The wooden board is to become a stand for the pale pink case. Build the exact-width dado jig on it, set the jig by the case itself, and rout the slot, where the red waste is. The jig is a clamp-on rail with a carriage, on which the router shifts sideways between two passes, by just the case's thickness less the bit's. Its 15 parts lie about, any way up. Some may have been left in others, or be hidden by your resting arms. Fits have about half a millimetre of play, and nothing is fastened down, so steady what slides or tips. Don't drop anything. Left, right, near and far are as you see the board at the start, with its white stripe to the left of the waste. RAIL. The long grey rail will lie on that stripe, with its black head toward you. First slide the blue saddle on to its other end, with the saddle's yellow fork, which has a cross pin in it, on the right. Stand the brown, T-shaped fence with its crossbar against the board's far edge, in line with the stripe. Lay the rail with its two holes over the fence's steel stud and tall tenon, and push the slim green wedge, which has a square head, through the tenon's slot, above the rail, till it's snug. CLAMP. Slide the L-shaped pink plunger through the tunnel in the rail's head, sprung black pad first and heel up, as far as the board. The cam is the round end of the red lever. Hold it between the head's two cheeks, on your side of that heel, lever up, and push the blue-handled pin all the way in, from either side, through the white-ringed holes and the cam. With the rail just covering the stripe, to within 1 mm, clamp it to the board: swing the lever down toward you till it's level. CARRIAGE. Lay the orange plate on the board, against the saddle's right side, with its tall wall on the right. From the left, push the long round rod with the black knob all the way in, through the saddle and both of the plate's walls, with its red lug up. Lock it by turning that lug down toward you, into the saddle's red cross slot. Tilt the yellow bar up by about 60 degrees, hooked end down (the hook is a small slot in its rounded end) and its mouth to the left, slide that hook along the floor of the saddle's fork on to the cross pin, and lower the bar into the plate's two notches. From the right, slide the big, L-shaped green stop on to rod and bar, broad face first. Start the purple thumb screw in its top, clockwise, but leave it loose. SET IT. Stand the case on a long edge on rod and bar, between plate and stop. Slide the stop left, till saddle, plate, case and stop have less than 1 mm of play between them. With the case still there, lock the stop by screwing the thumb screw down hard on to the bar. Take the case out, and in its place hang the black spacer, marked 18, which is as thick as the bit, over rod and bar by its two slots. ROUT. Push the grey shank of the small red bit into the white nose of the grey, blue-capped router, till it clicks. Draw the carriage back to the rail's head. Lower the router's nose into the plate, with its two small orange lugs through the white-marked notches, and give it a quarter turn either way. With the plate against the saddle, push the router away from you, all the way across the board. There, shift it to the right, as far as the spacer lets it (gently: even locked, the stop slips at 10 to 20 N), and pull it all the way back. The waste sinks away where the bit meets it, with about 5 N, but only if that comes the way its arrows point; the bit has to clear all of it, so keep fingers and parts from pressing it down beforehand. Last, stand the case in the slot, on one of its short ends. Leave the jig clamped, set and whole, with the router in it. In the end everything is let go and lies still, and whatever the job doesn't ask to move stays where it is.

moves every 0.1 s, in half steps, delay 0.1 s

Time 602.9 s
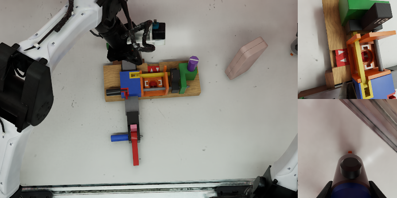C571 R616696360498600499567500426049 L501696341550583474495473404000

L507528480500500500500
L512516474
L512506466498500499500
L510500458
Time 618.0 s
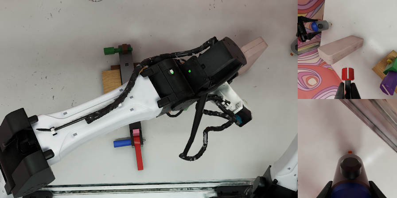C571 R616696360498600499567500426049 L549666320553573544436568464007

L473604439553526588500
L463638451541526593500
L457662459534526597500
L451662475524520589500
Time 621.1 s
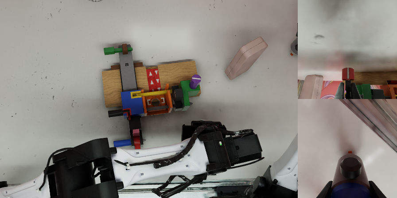C571 R616696360498600499567500426049 L540704303503580559400504501008

L489518499
L489516497
L489514499
L489514499
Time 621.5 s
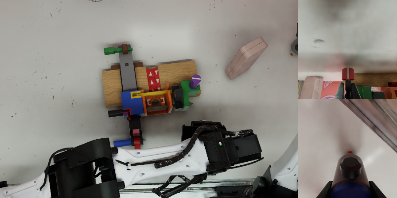C571 R616696360498600499567500426049 L540705303503580559400504501008

L489512499
L491510498
L496506499
L498504499
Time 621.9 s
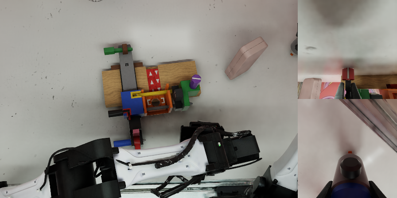C571 R616696360498600499567500426049 L539706303502580560400502500008

L498504499
L498504499
L498504499
L498504499
L498504499
L498504499
L498504499
L498504499
L498504499
R500488500 L498504499498500500516
R500476500 L498502499498500500516
R500454498 L500486490500500500511
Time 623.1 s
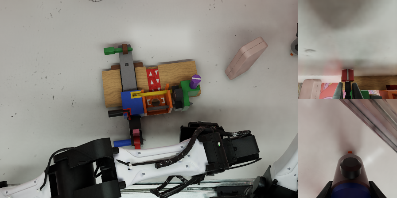C571 R616696360498600499567500426049 L538707303502581559400502501017

R498434499 L501468479
R488404495503500497490 L499446469
R481386488505498497490 L497424462
R466364471511488495490 L463392476487488491500
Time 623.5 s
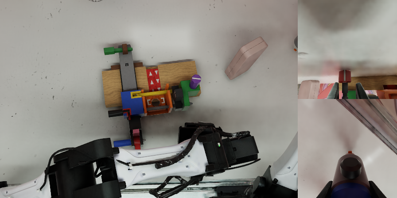C571 R617689361499600500567501426049 L537707302499581559400499500022

R451342461517478492490 L435362495477474483500
R431320447526458487490 L410354510459456469500
R421300439537442483490 L388366523448440463500
R411316429541422482490 L383408516439434459500
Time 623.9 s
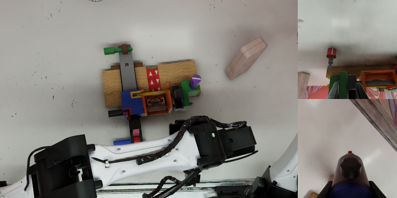C571 R610673357500600505574503433049 L527694301497588547401503487022

R405344424540410480490 L391442500434434458500
R404390429537402476490 L404462487435436452500
R405418439537396476490 L420460485437436443500
R407434447536392477490 L432454490443434436500
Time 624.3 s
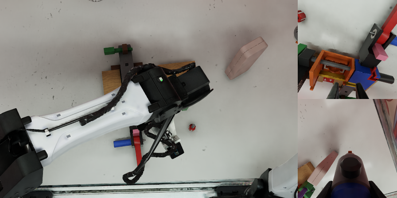C571 R595654344502598520595504470049 L506689306499599516414507450022

R408436453536390477490 L444448497449434428500
R406442451531390476490 L451450502456434422500
R402450446527388477490 L454452507460436419500
R401458442521388476490 L458452512467436415500
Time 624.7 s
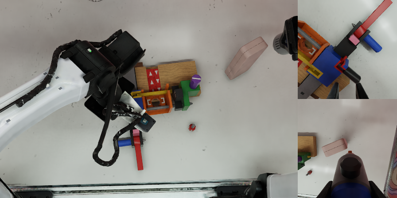C571 R579649334497596529597496523049 L488688307524597492443507418022

R402466438517390477490 L460452520472438412500
R403476431509392477490 L459452525480440408500
R405486424501392477490 L456452531485442407500
R410504419494394477490 L449460535496444406500
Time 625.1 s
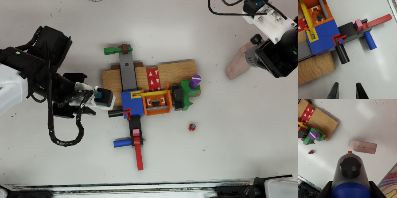C571 R562648325490596527570487571049 L473689309559580491483502402022

R416524418489398474490 L442468541501446405500
R422558418485404473490 L438496542511454417500
R428580423483410473490 L438518548519464427500
R442594438485430479490 L467506541523484451500
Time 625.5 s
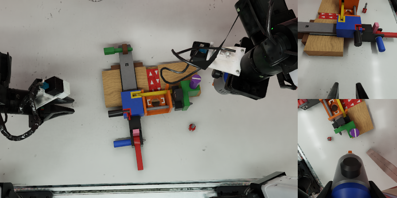C571 R546657312492599510522492597049 L458694312584552512519491402022

R451596459488446484490 L490484533530498470500
R465584482496468491490 L507458529535506483500
R472574495501482496490 L511458520528506489500
R481556505506492501490 L510466516521504493500
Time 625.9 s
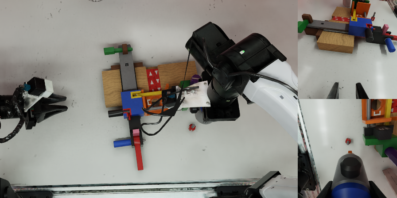C571 R539676303501600497494503600049 L454698315590539520525491404022

R483544508509496504490 L507470513519504493500
R488522511509498504490 L505474511516504496500
R490502511509498504490 L504480507510502498500
R492488510507498504490 L501488506506502501500
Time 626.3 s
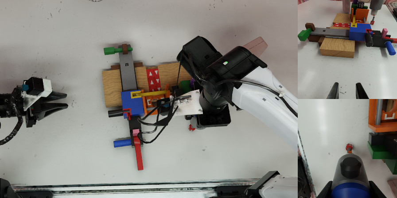C571 R538685303502600496492504600049 L455695316591536521524495403022

R495486505507498502490 L501492506
R498486500 L499496506
R498486500
R498486499
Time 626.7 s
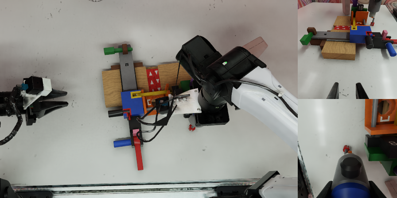C571 R537685304501600498492502600049 L455693317591535521523499403022

R498486500
R500486500
R500486500
R500488500
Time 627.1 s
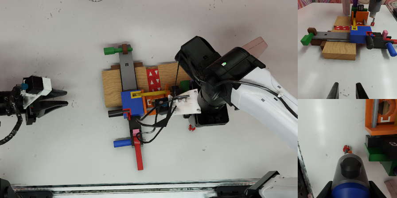C571 R537685304502600499491501600049 L455693317591535521523499403022

R500492500
hold
hold
hold
